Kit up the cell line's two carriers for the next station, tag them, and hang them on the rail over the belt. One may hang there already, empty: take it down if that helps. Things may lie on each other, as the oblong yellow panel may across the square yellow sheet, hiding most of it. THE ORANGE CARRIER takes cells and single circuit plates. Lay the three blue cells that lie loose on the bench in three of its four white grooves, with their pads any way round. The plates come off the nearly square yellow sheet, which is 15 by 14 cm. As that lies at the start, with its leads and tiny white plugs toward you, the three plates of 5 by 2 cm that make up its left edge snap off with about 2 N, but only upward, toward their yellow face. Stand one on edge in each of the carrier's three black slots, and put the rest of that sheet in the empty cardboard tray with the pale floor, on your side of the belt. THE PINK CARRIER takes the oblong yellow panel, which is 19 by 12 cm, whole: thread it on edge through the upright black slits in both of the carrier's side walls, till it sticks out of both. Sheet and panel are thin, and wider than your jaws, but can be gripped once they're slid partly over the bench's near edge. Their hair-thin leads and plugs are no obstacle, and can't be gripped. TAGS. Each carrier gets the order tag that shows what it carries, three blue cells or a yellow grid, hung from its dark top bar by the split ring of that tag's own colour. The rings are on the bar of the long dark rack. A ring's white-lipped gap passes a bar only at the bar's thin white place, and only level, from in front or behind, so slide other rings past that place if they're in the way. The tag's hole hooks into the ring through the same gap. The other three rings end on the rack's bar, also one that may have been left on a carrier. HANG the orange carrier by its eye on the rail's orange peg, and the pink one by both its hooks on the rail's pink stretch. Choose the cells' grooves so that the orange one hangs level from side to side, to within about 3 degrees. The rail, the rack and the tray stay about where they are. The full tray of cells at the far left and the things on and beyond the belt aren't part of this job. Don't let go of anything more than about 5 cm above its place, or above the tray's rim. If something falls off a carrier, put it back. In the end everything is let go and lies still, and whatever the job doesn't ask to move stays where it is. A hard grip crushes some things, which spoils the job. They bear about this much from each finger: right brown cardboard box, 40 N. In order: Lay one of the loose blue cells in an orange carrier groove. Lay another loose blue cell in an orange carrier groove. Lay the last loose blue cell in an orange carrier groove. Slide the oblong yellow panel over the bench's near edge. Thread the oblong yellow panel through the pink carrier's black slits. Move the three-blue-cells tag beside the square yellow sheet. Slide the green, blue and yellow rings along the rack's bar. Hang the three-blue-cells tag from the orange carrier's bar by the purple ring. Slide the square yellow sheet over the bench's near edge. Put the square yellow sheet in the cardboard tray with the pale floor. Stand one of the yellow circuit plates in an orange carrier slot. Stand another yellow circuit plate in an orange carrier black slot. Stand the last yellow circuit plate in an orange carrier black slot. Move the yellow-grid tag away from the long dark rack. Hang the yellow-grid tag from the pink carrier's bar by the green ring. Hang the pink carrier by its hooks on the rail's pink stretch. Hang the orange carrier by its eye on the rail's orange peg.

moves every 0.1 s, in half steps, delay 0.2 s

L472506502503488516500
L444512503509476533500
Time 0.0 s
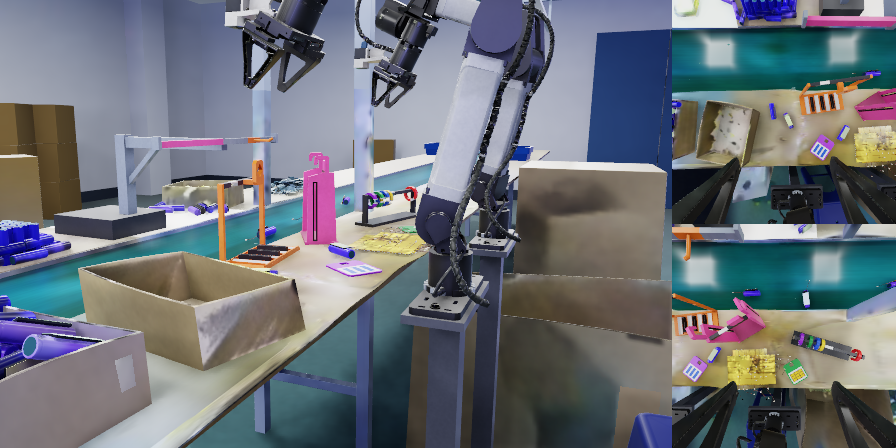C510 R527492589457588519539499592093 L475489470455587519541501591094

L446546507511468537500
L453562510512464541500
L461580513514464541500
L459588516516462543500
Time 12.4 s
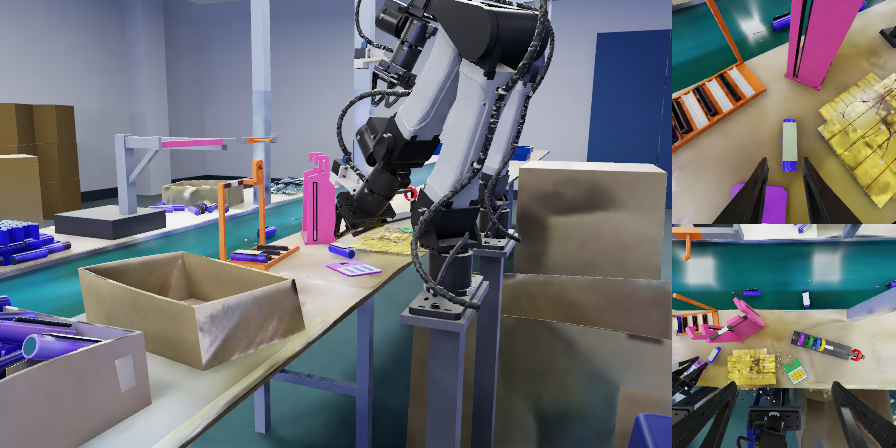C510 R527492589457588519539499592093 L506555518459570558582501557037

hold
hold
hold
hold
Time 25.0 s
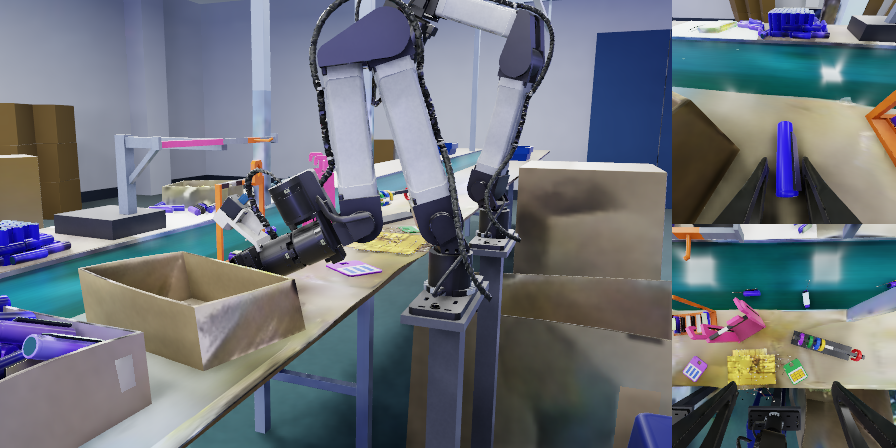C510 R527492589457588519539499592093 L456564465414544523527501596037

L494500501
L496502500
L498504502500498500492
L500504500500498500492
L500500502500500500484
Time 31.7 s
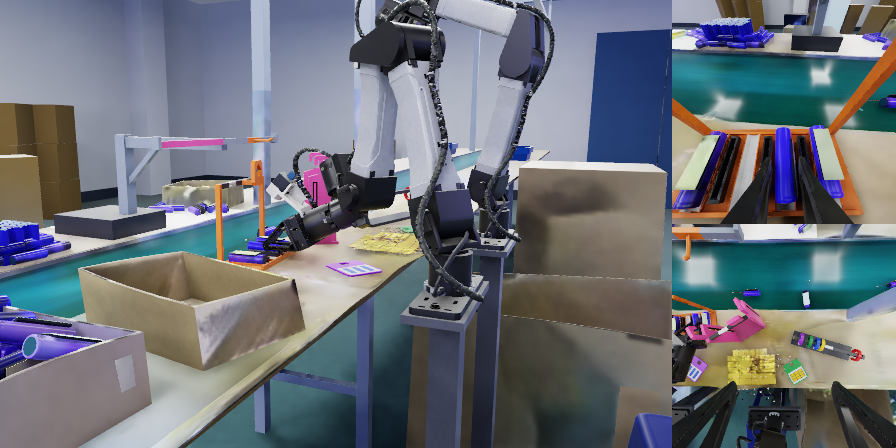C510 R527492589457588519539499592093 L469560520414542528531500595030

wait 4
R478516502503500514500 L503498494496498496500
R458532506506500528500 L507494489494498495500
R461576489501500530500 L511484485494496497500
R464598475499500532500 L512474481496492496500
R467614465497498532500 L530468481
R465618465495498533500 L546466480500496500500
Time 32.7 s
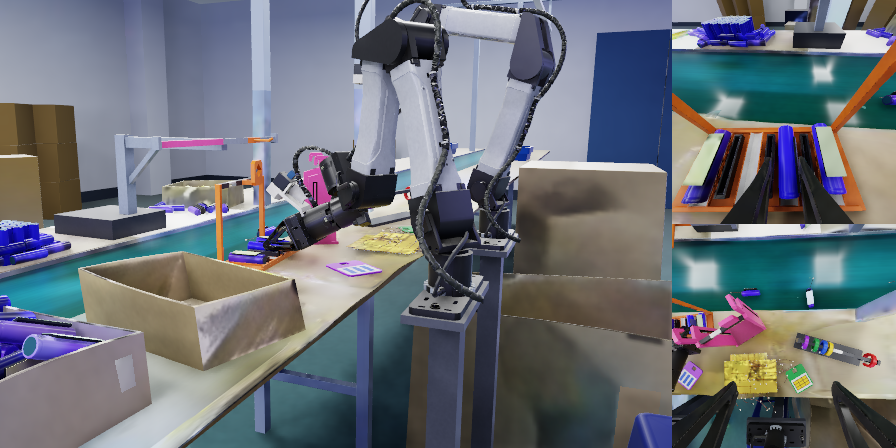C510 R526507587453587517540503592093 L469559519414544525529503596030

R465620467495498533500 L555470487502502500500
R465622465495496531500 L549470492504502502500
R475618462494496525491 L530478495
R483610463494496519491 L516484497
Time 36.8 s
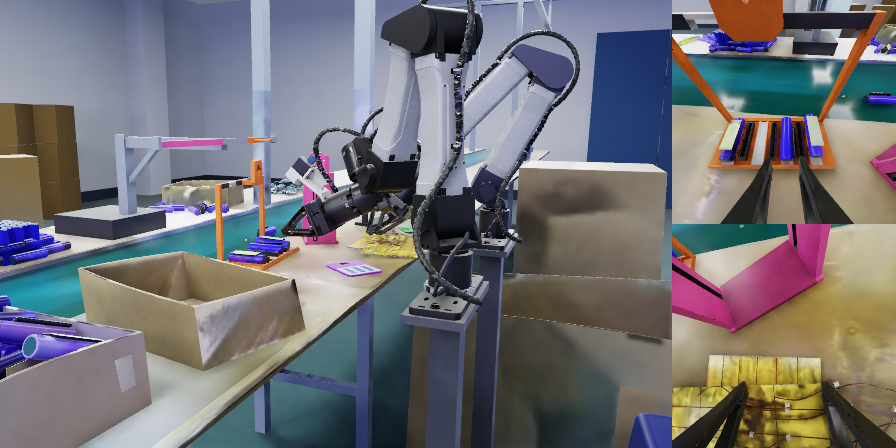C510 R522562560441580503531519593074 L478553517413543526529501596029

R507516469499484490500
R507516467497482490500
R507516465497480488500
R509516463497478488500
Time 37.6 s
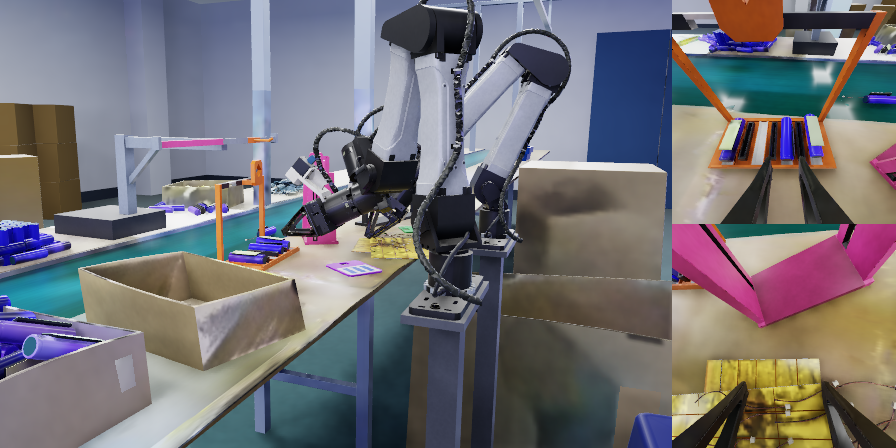C510 R519562552440580496516518597074 L478553517413543526529501596029

R515516461497476488500
R515516461497476486500
R517516462497478486500
R517516468499480486500
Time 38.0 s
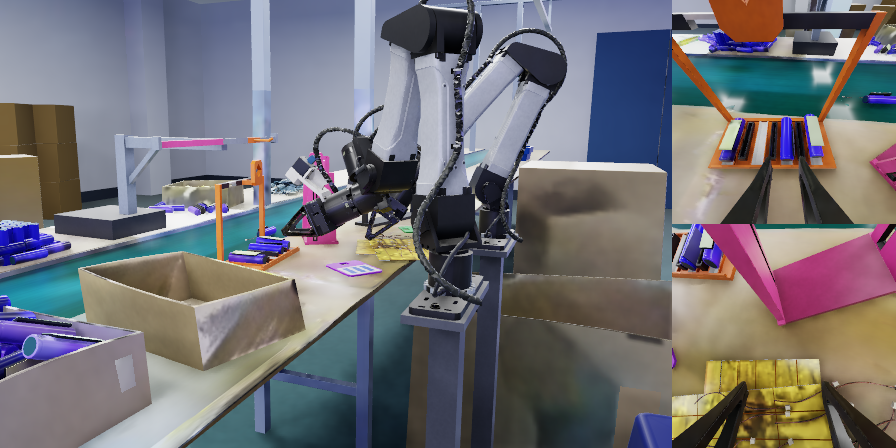C510 R519562547441580490507518598074 L478553517413543526529501596029

R520516472499482486500
R520514474499484486500
R518512476499486488500
R516510479499486488500
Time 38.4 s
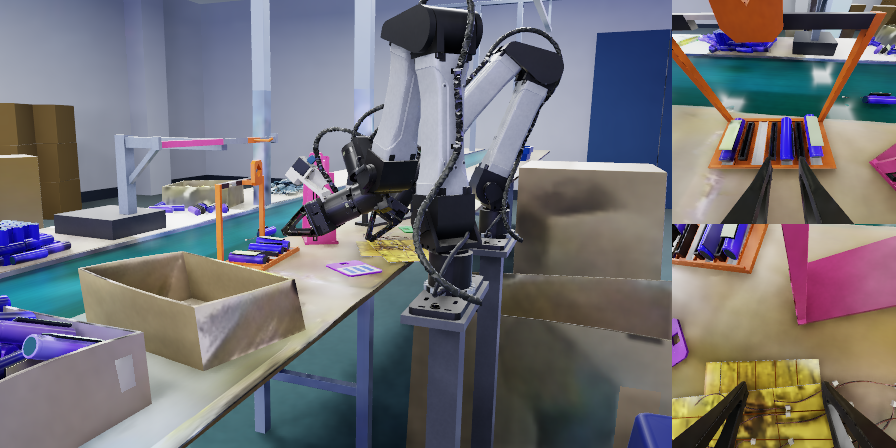C510 R518562544442580485500518598074 L478553517413543526529501596029

R515510485499490488500
R515510489499492488500
R513510491499494490500
R513510493499494490500
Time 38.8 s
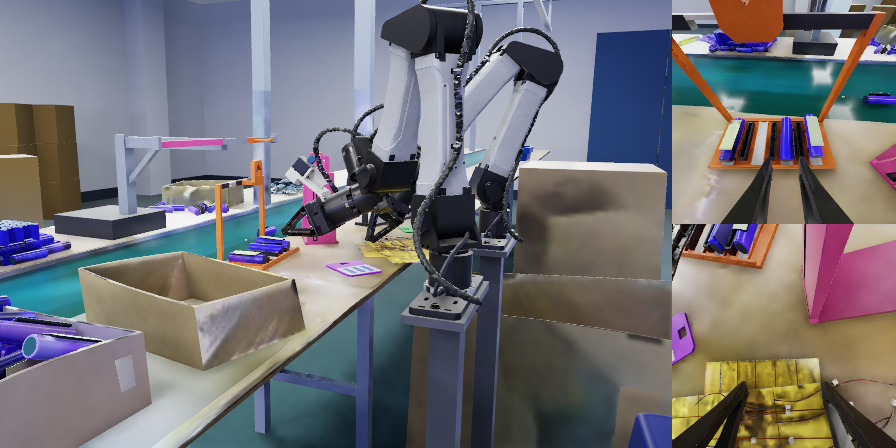C510 R519562542443581483496518598074 L478553517413543526529501596029

R513510493499496490500
R513510493499496490500
R513510493499496490500
R512510497499498492500
R512510497499498492500
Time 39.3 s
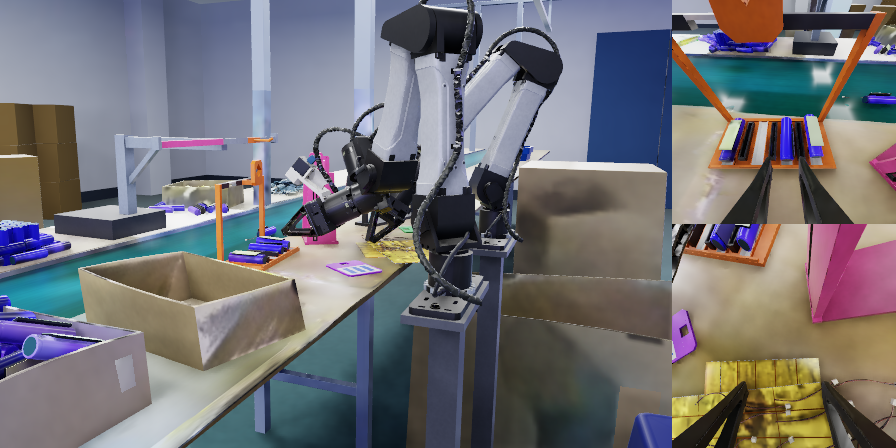C510 R519562541444581483495518598074 L478553517413543526529501596029

R512510497499498494500
R510510497497500494500
R510508497
R510508497
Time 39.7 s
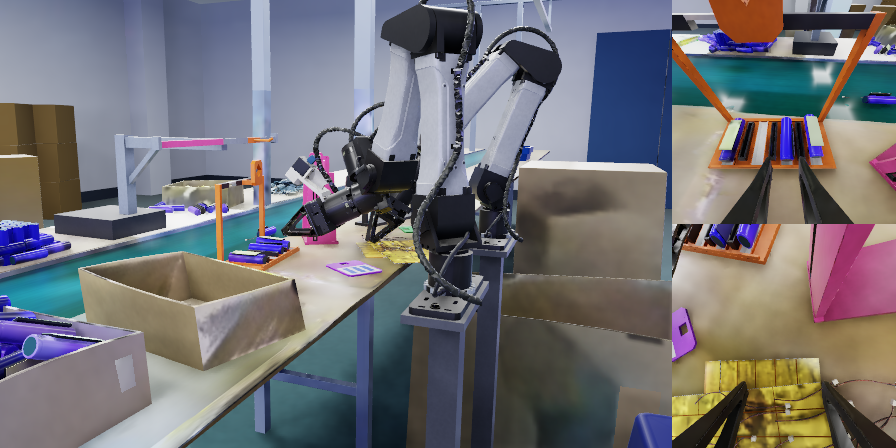C510 R519562541445582483495517598074 L478553517413543526529501596029

R508508497
R508506497
R508506497
R508506497
R508506497
R508506497
R508506497
R508506497
R508506497
R508506497
R514510495499496494500
R517512492499492492500
R533516505499496484500
R548518516498500476500
R538486519498502480500
R526454520501504486500
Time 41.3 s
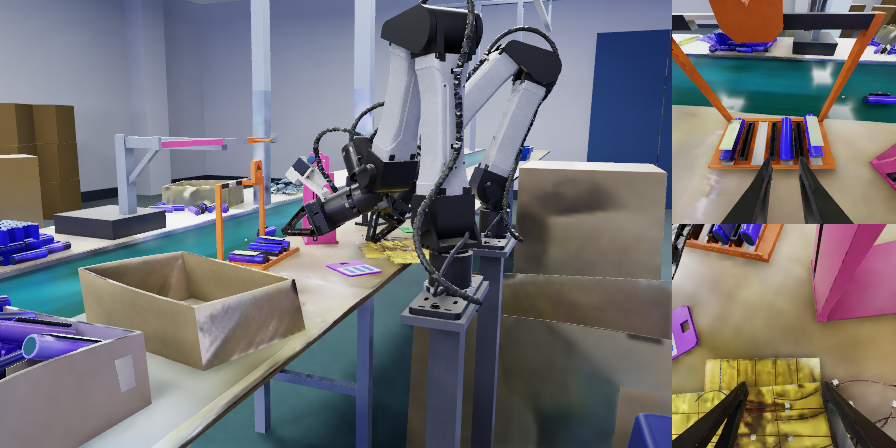C510 R520562541447582480492519598074 L478553517413543526529501596029

R502426520504506500500
R468402523506506518500
R452414522508506525500
R456438524508506523500
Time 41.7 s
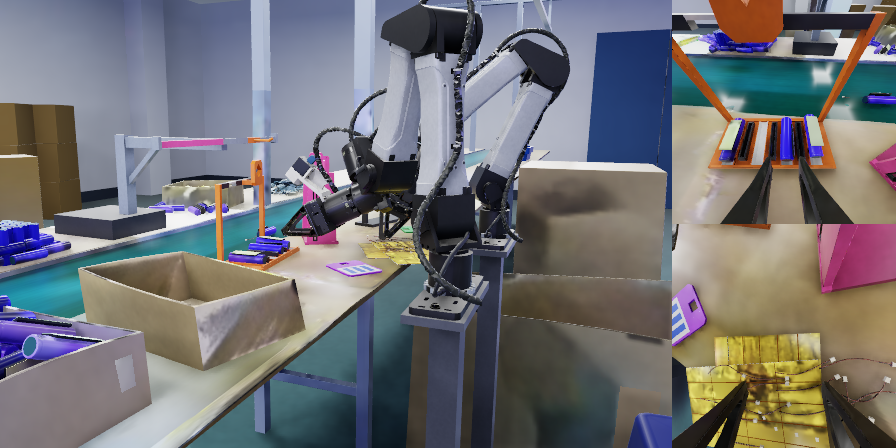C510 R526557541457587477494523597074 L478553517413543526529501596029

R464460523510506519500
R464464523510506519500
R458460524510506523500
R456458522510506525500
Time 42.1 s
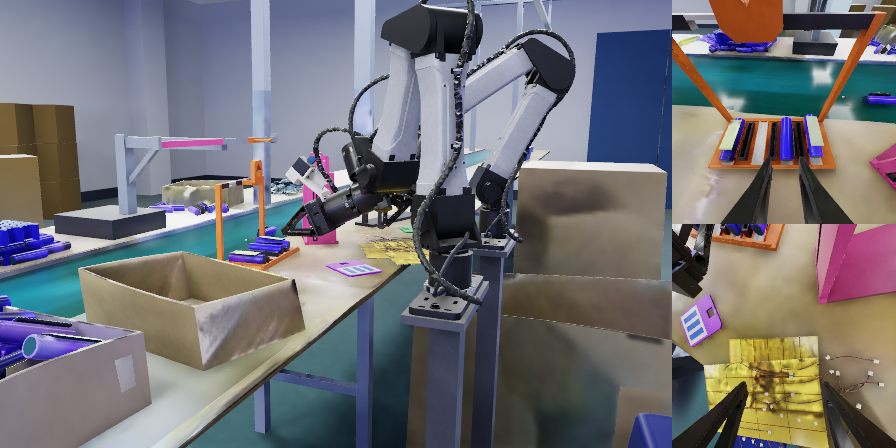C510 R526555541457587476494524597074 L478553517413543526529501596029

R458462522510504523500
R465468517508504519500
R477482512507502511500
R488494505505502506500
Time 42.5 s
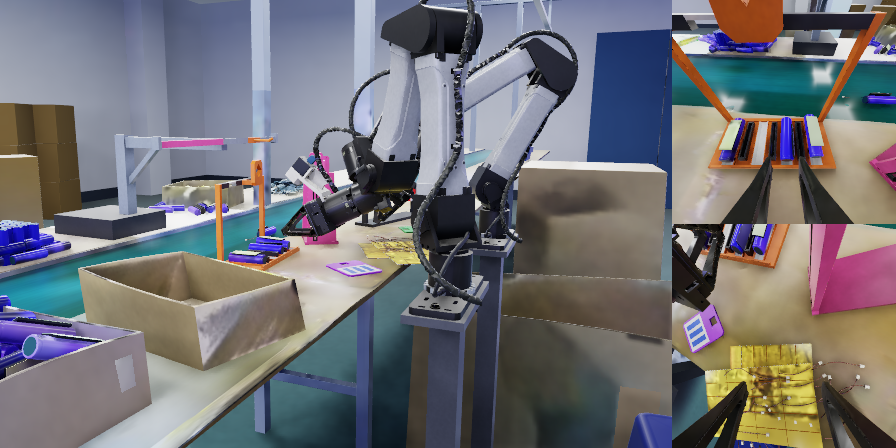C510 R522550543450584480494520598074 L478553517413543526529501596029

R496498502
hold
hold
R502502496
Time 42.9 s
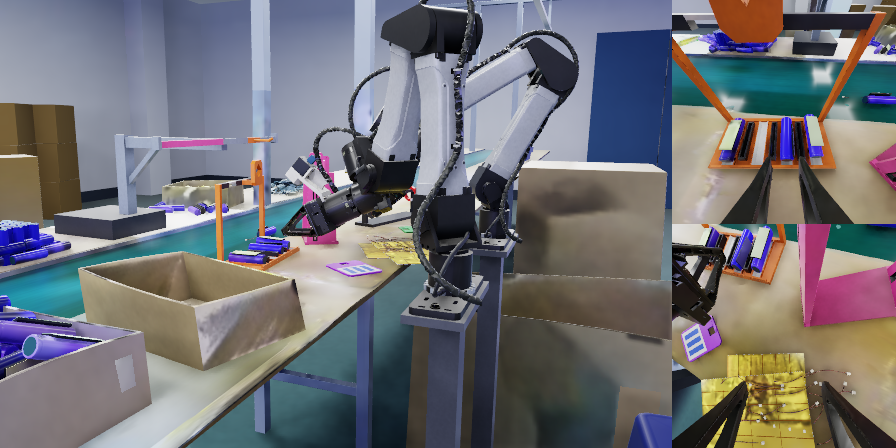C510 R520550544447583482495518598074 L478553517413543526529501596029

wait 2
L527510460486492501500
L555518421470482503500
L596514403464488507500
L616508400463492509500
L611502412467498513500
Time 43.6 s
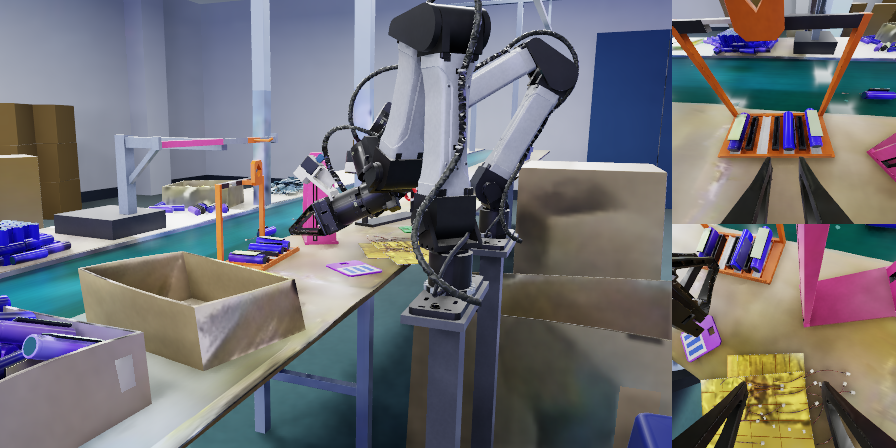C510 R520550544447583482495518598074 L486552513412542524529507595029

L595498419469500517500
L573504419467498517500
L559502423468498519500
L546492434472496521500
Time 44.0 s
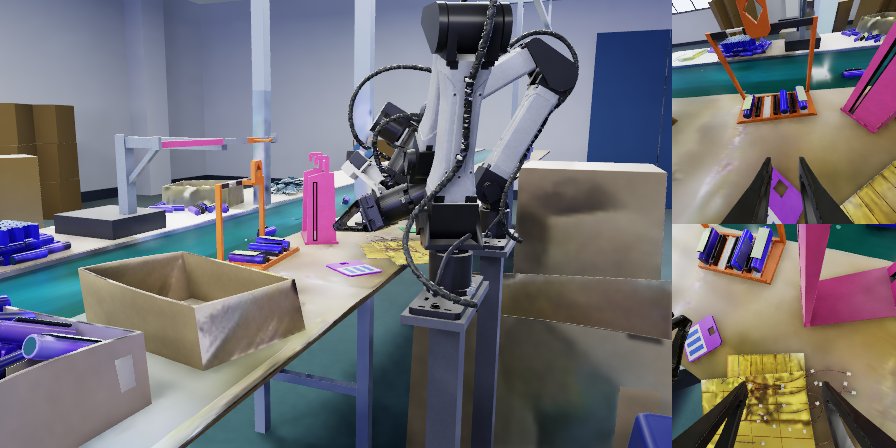C510 R520550544447583482495518598074 L507550507413540529537515592029

L543486442474498522500
L541486440466498523500
L538484434462498523500
L553482437447504533500
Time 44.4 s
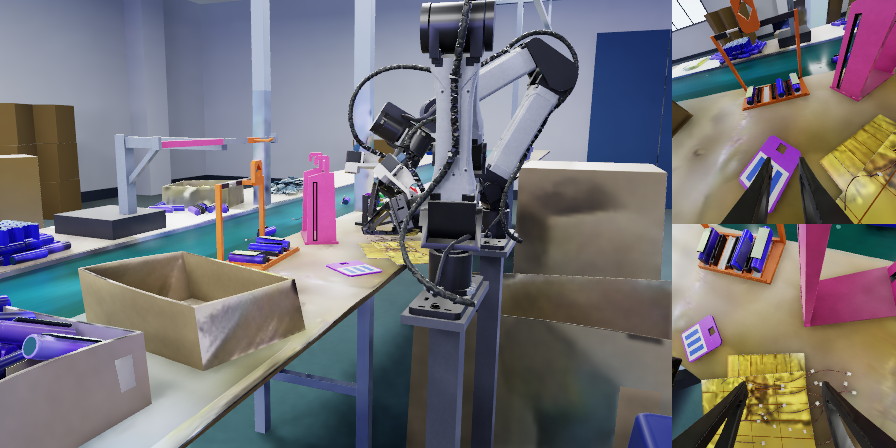C510 R520550544447583482495518598074 L518551504413540530541525588029

L567484440435512540500
L585488444420522551500
L594486448415528560500
L598486453413532566500
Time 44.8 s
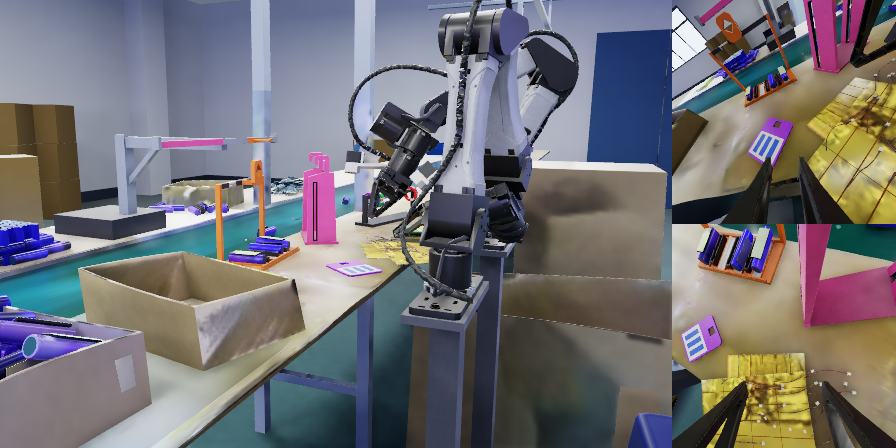C510 R520550544447583482495518598074 L535553501413536533548550572029

L595486460414534570500
L588498472420540567500
L583508487423546565500
L541520510431546562500
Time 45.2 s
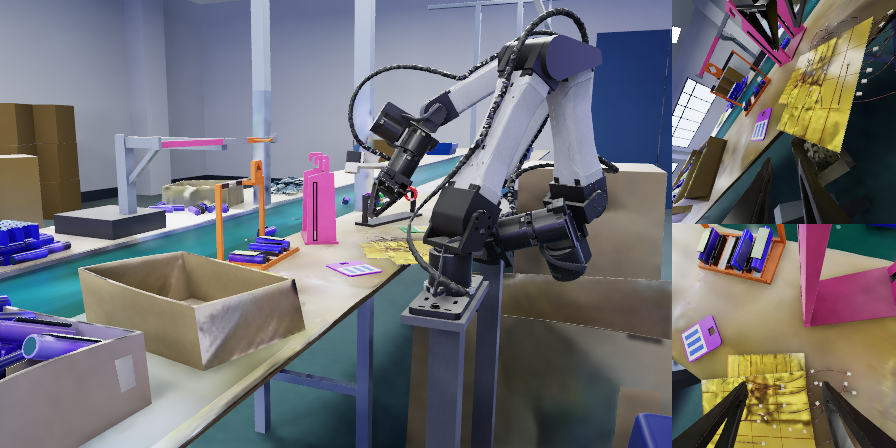C510 R520550544447583482495518598074 L557559498416530545549578538029

L504530528439544562500
L441526537449530561500
L403522539455520558500
L394508527464510551500
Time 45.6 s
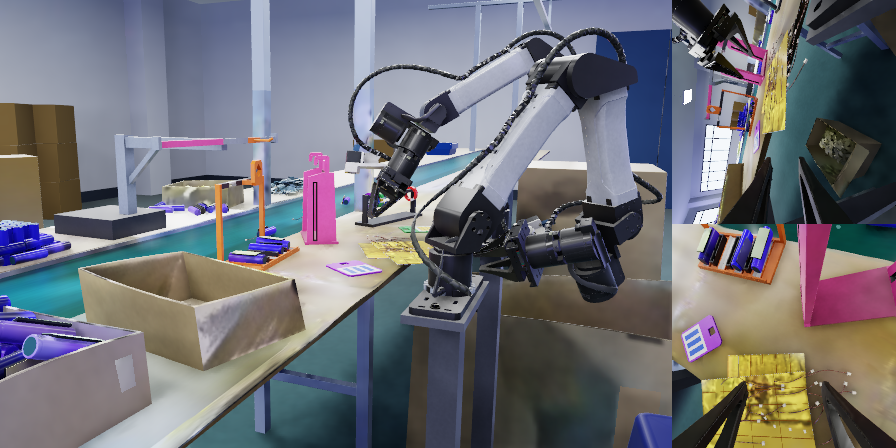C510 R520550544447583482495518598074 L564566501422529556538592506029

L411500516469506541500
L453494508479508530500
L474490502484508525500
L486488499488508521500
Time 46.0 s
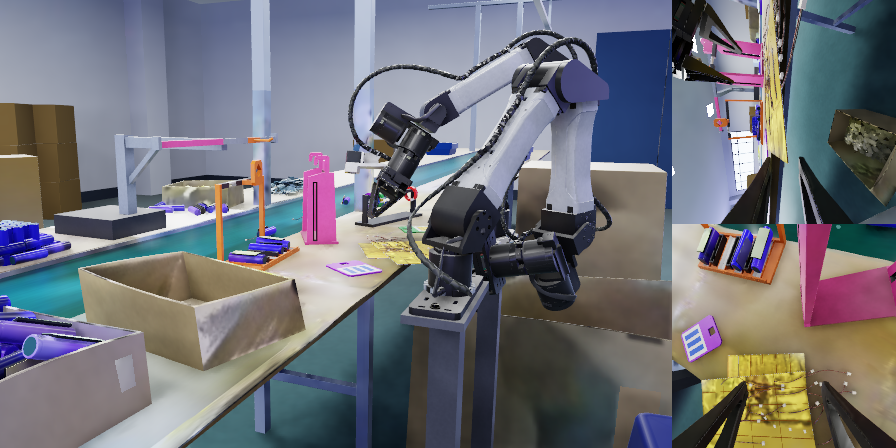C510 R520550544447583482495518598074 L549569504418524552525597494029

L484486497488506521500
L484486495488504521500
L481484494488504521500
L481486492488502519500
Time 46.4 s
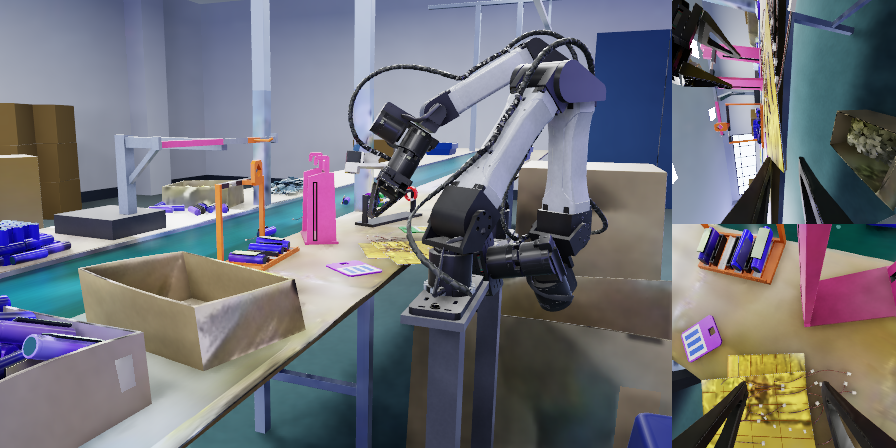C510 R520550544447583482495518598074 L550569505419524554524597493029

L483486491489500517500
L490488495491500513500
L494490497495500508500
L498494498
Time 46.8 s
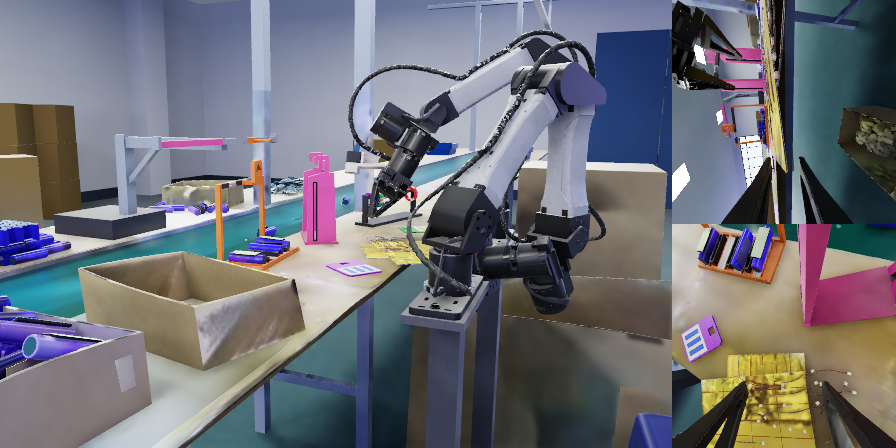C510 R520550544447583482495518598074 L548568504419520554517598489029

hold
hold
hold
hold
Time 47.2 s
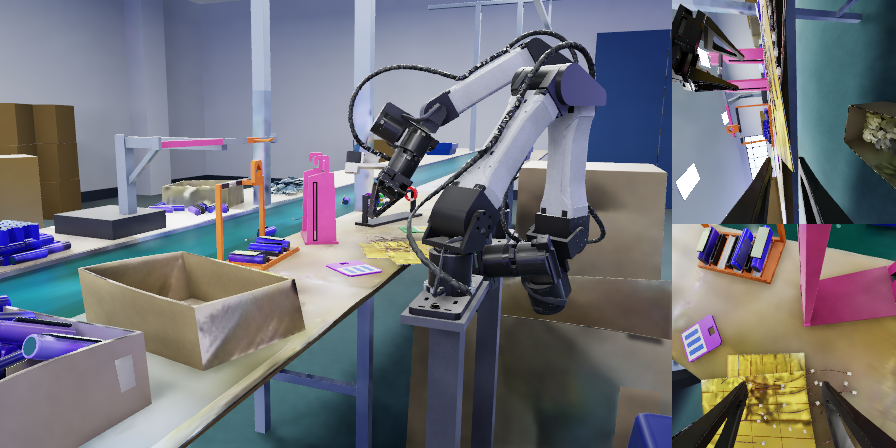C510 R520550544447583482495518598074 L548567504418519554514598487029

L493494511510502503500
L484486519519504510500
L478486524519504514500
L478488524519504514500
L482492522517502513500
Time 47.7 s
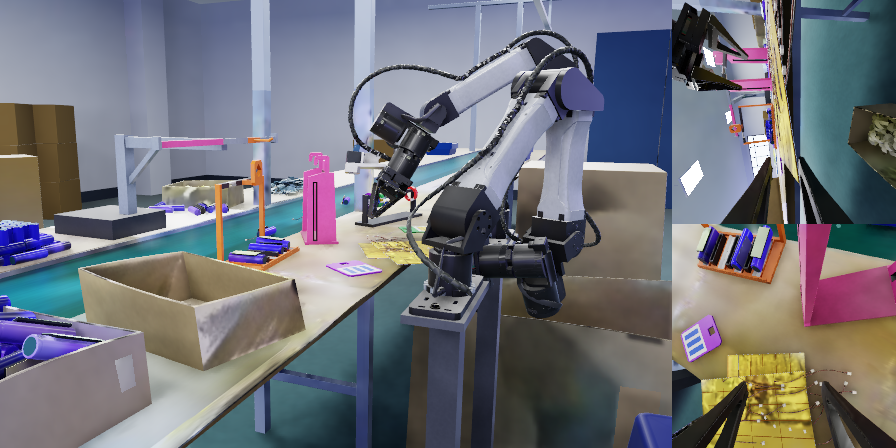C510 R520550544447583482495518598074 L545566506417512555509599491029

L484494519515502511500
L483500514511500509500
L485502509507500507500
L492502505504500504500
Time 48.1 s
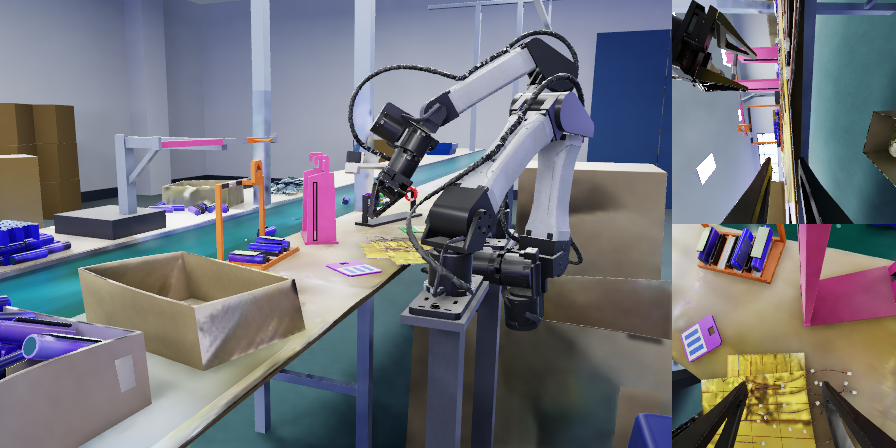C510 R520550544447583482495518598074 L541567508417502555501600497029

hold
hold
hold
hold
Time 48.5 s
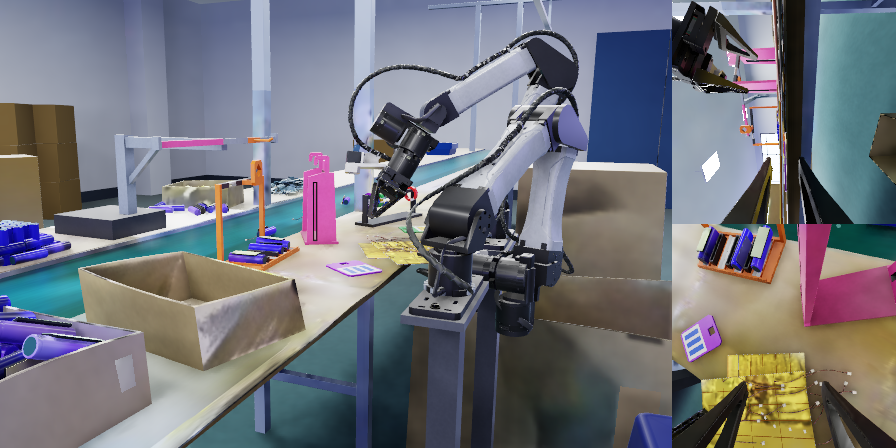C510 R520550544447583482495518598074 L540567509417500556499600498029

hold
hold
hold
L498500498500498500470
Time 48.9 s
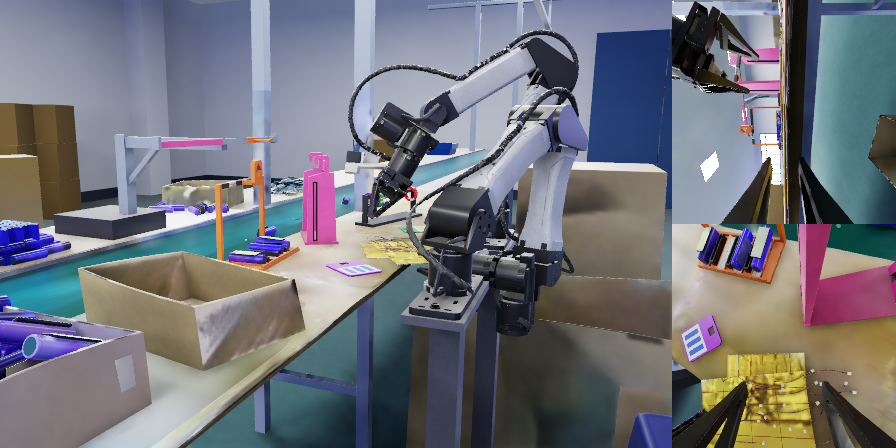C510 R520550544447583482495518598074 L540567510417500556499600499029

L500500498500498500470
L500500498500498500489
hold
hold
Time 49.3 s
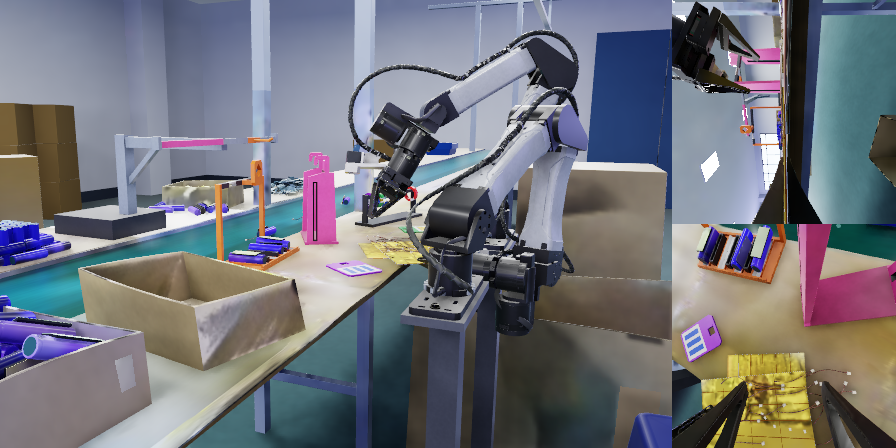C510 R520550544447583482495518598074 L540567510417500556499600499002

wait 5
L493492489498490502498
L486482479498482504498
L485482469498472504498
L487482469498466504498
L491486471500462502498
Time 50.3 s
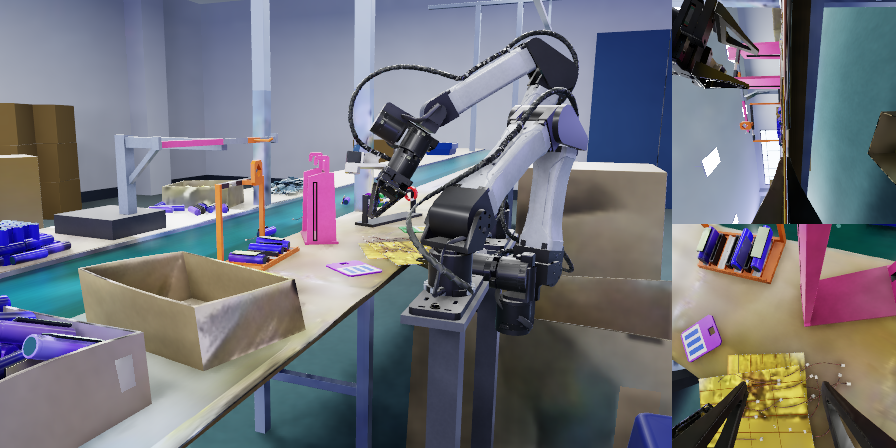C510 R520550544447583482495518598074 L539566507413499550498600498002

L491486471500458502498
L489488471498458502498
L487488471498460502498
L490490477498468502498
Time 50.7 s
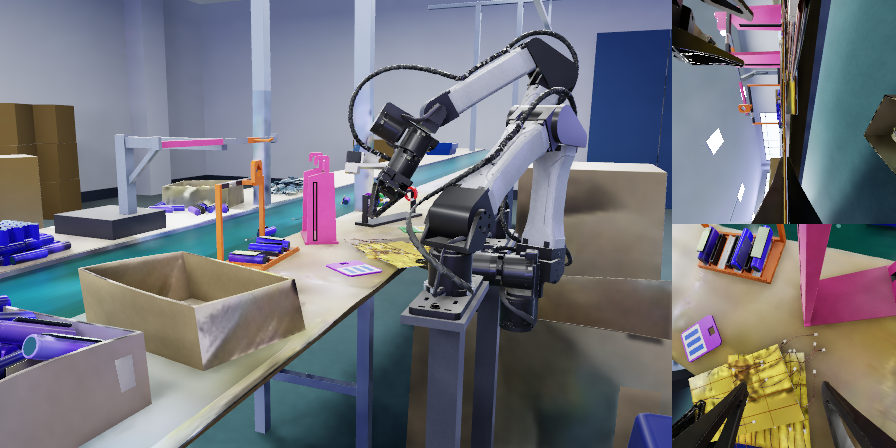C510 R520550544447583482495518598074 L538566503405500531500600500002

L492492483498474502498
L493496489496484504498
L495500494494490505498
L495500494494494505498
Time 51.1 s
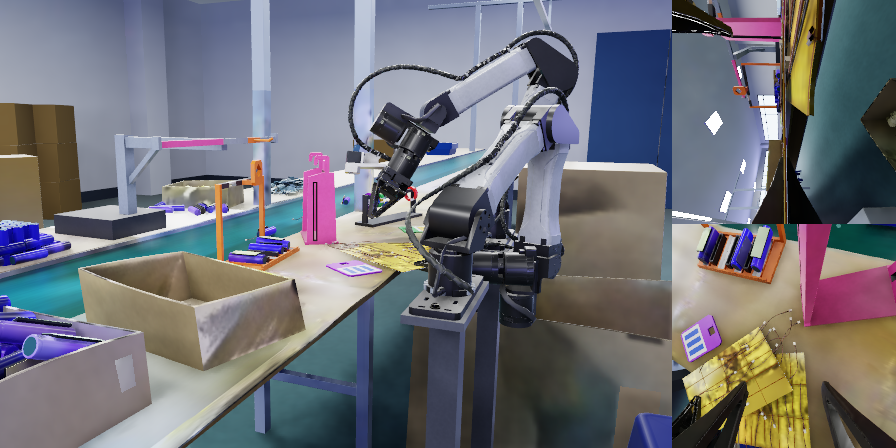C510 R520550544447583482495518598074 L537567501402501517502600501002

L494500495496496504498
L494500495
L494500495
L495500494
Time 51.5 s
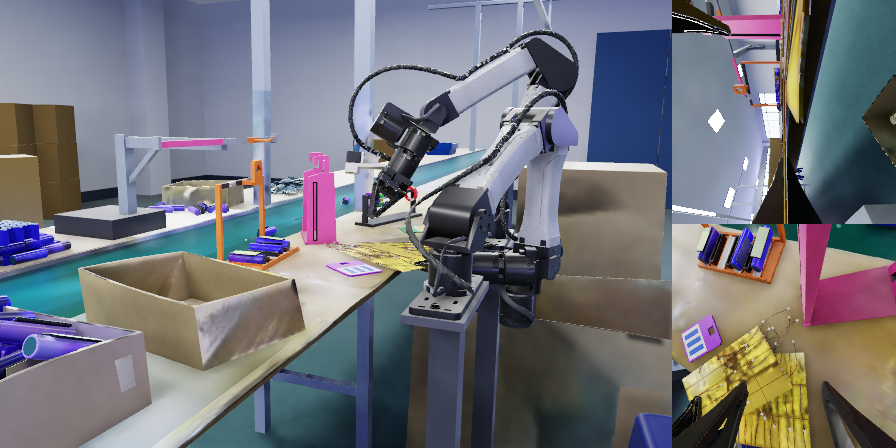C510 R520550544447583482495518598074 L537567501401500517500600500002

L496500496
L496500496
L496500496
L498500498498498500518
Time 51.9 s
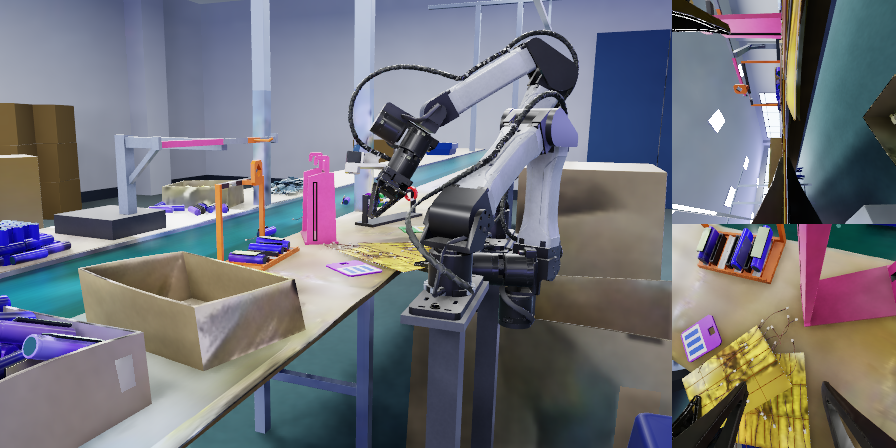C510 R520550544447583482495518598074 L537567501401500516500600500002

L498500498498500500518
L500500500498500500514
hold
L503500506
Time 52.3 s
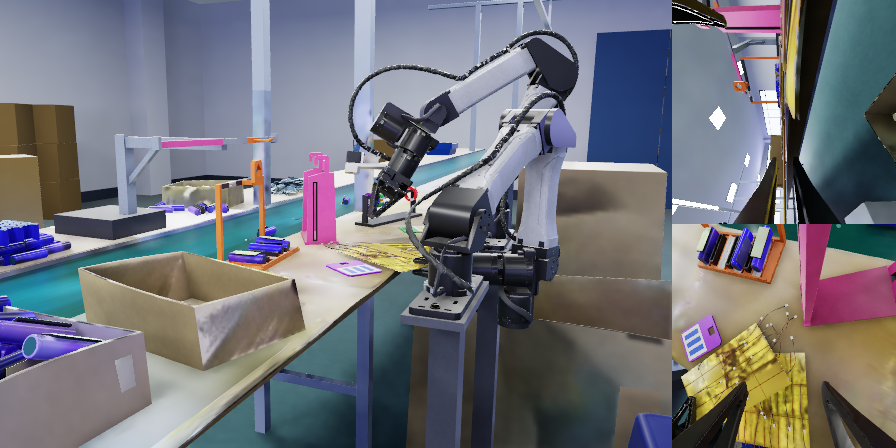C510 R520550544447583482495518598074 L536567500401499514499600499019

L500500504
L500498504
L500498504
L502500504
L502500504
hold
L505504510504518498500
L508510519506534495500
L512510519506544495500
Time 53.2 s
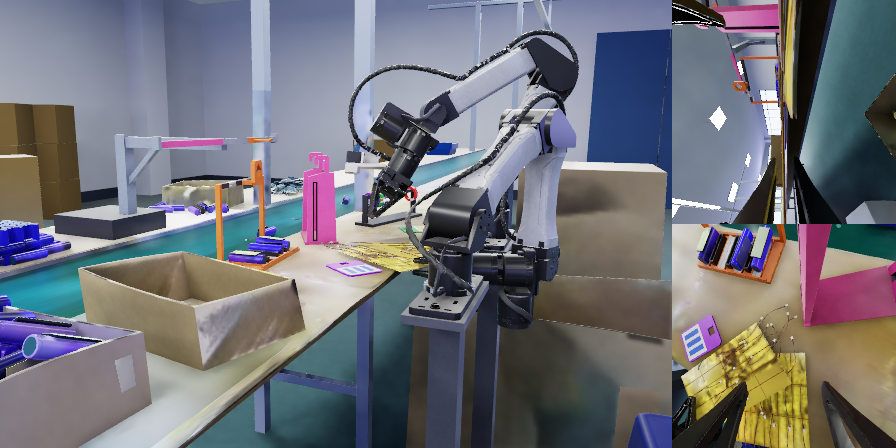C510 R520550544447583482495518598074 L536567500401500515499600499019

L516508519506548495500
L515504515505546494500
L515502513505544494500
L513498509504536496500
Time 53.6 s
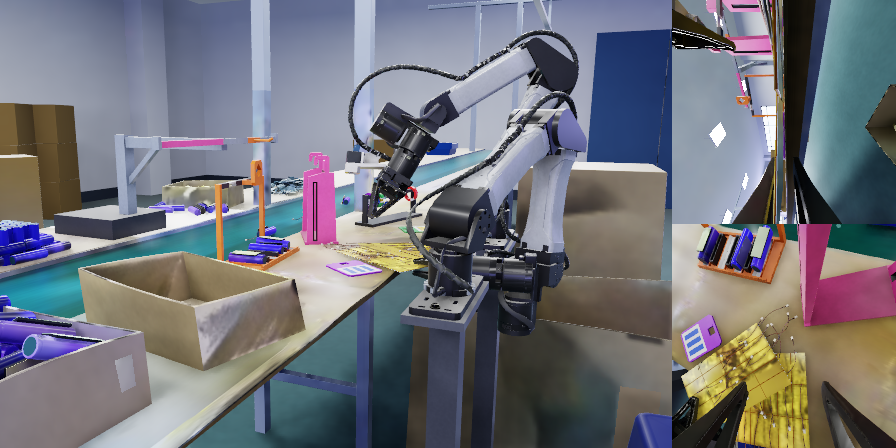C510 R520550544447583482495518598074 L537567501406499535498600498019

L513496507504528496500
L511498507505518494500
L508500505507512493500
L509500507507506491500
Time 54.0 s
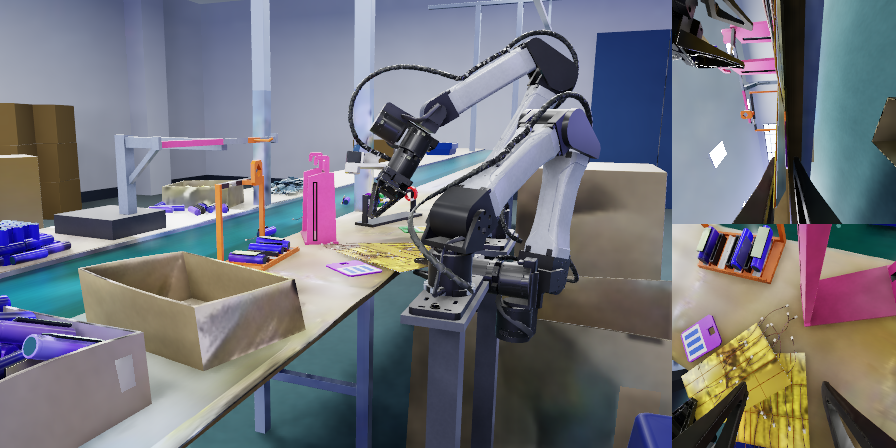C510 R520550544447583482495518598074 L537567501413498549496600496019

L508500505507504493500
L508498503505504494500
L508498503505504494500
L506498503505504494500
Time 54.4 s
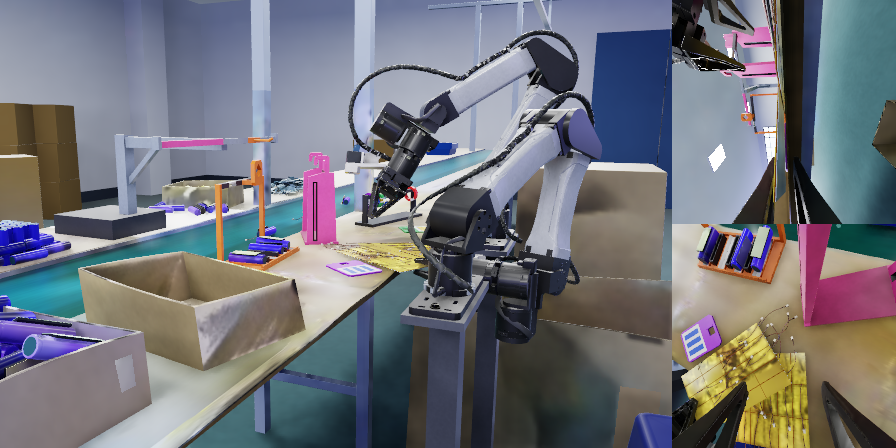C510 R520550544447583482495518598074 L538567501414498550496600496019

L504498504504502496500
L500500502502500498480
L500500500502500500480
L500500500502500500494
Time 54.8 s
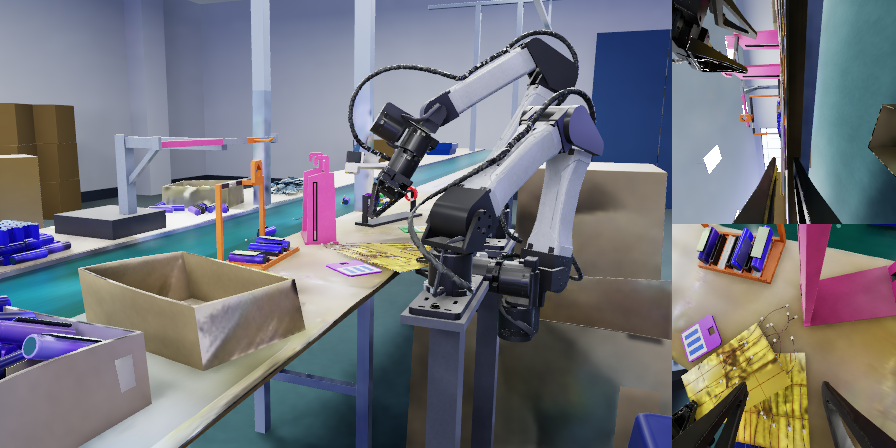C510 R520550544447583482495518598074 L538567502414500552499600498006

hold
hold
hold
hold
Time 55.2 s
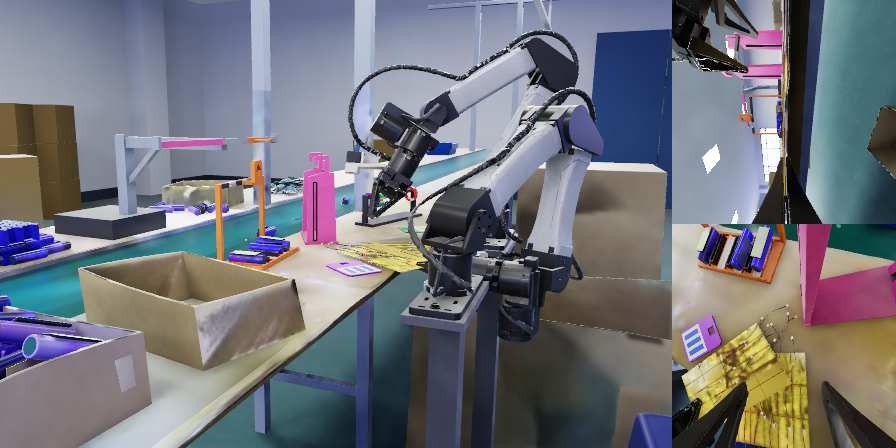C510 R520550544448583482495518598074 L539567502414500552499600500002

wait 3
R479476514504486520500 L500486500
R460452526507472539500 L500472500496500504498
R441428565511476557500 L500466500496500502498
R432412592516480569500 L500460500498500500498
R434410612518488569500 L500468500
R438414618520492565500 L500478498
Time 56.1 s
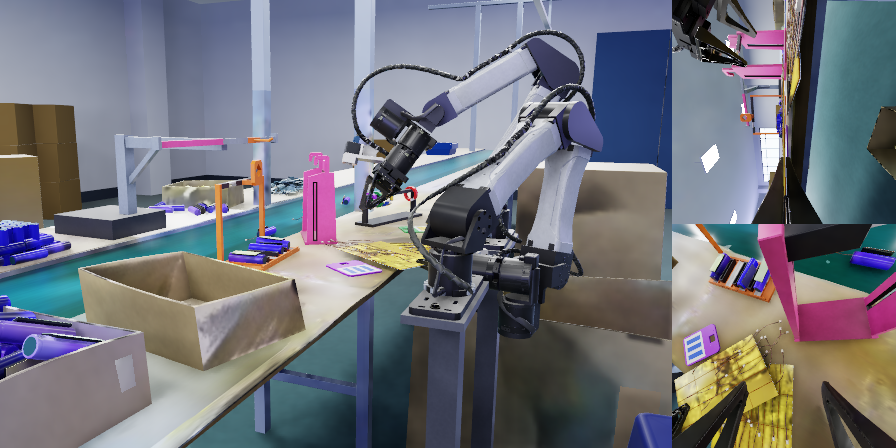C510 R514543554433572481488514598074 L539564502414500552501600501002

R449430605519492553490 L498486498495500506498
R456438594518494545490 L498486498495500506498
R464446571515494535460 L498486498495500506498
R469450557513496529464 L498488498495500506498
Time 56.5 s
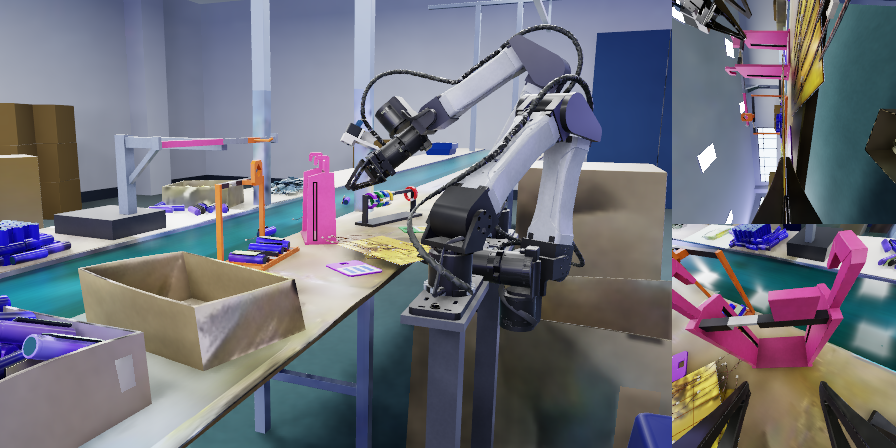C510 R508537573418556487489506599064 L539563502414501552502600502002

R475456534510496521480 L498490498496500504498
R482464520507496515500 L500492500
R487466511507496511500 L500496500
R489470511507498509500
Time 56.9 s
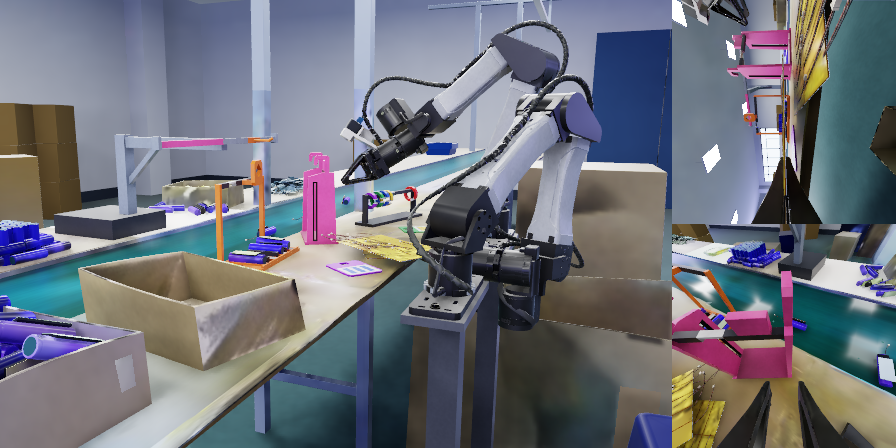C510 R505535578414549488488503599028 L538562502414499552499600499002

R491474511505498510500
R491476511505500508500
R493480511505500508500
R495486506
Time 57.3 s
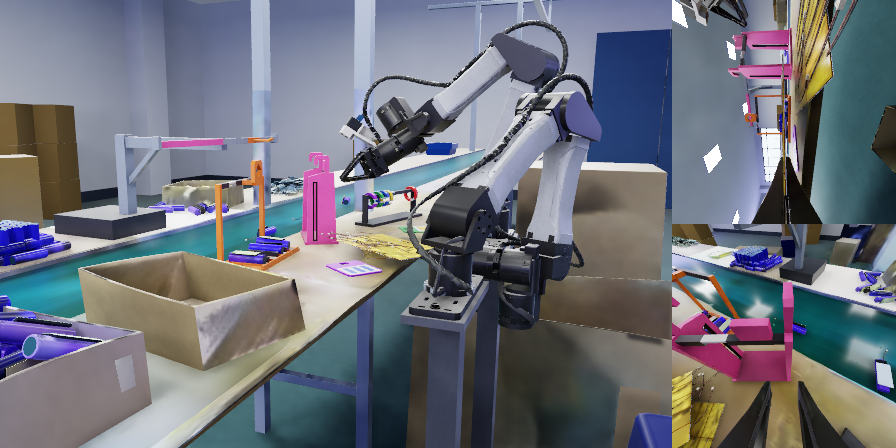C510 R505533579413547488487501599028 L539561502414499552499600499002

R498494502
hold
hold
hold
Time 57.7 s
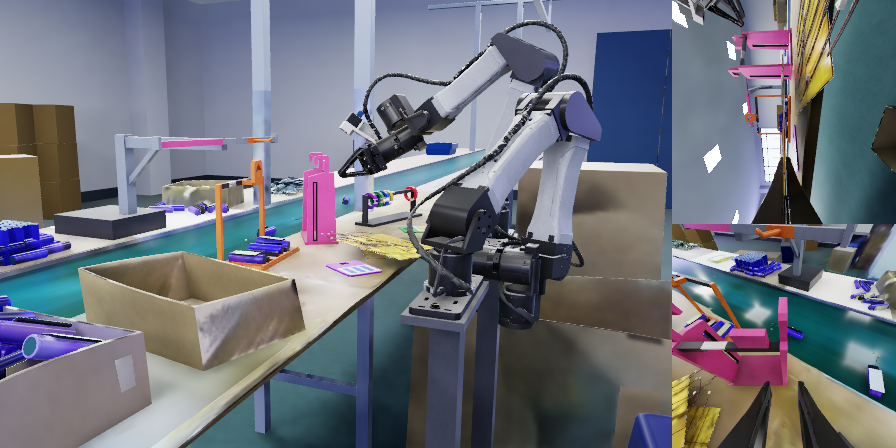C510 R504531580412545489487499599028 L539561502414499552499600499002

R482502504502502502500
R462502507507506507500
R455512508505506506500
R454516502502506504500
R460518501502506502500
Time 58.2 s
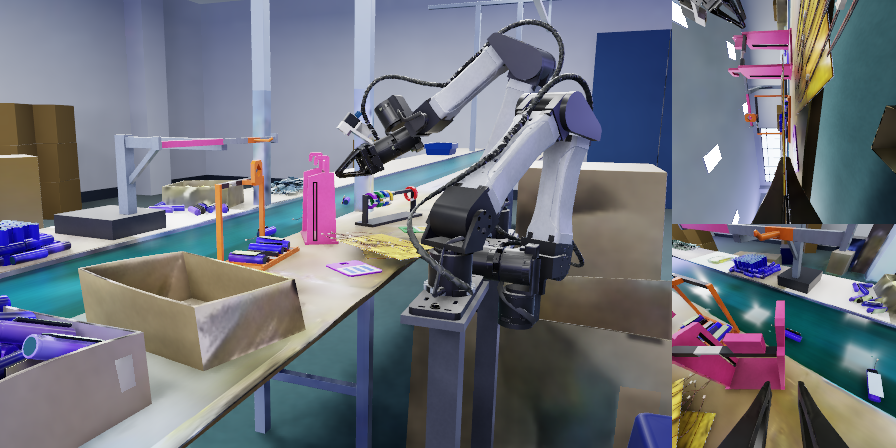C510 R500532580411544489487497599028 L539561502414499552499600499002

R462516501502506500500
R468516499500504498500
R472518496
R482514498
